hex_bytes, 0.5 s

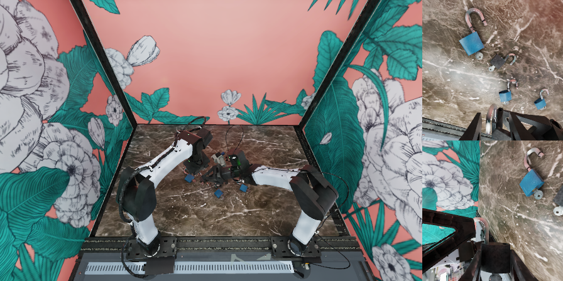R -17 741 389, -91 42 -1, 42 90 8, 32. L -53 715 413, 8 99 9, 82 -11 56, 30. Camera 875, 0 77 64, 100 -1 0

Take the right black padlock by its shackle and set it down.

7F981D7FF7E7803806FFF7FA80C82D80380D800C47
